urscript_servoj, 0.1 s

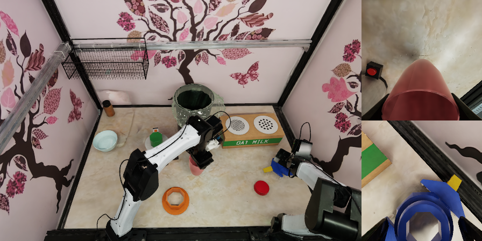R joints -23 79 36 -10 10 14, 299 -458 75, 49 -38 -79, -64 -77 -2, 91. L joints -49 122 118 -82 1 10, 278 -14 152, 4 -4 -100, -85 -52 -1, 76. Camera -132 62 905, 65 0 -76, -2 -100 -1
servoj([-0.3961, 1.3875, 0.6246, -0.1691, 0.1726, 0.2457]) # right
rq_move(1) # right
servoj([-0.8469, 2.1352, 2.0538, -1.4350, 0.0167, 0.1794]) # left
rq_move(43) # left

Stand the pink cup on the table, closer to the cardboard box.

servoj([-0.8808, 2.2437, 2.2152, -1.4636, 0.0183, 0.2589]) # left
rq_move(51) # left
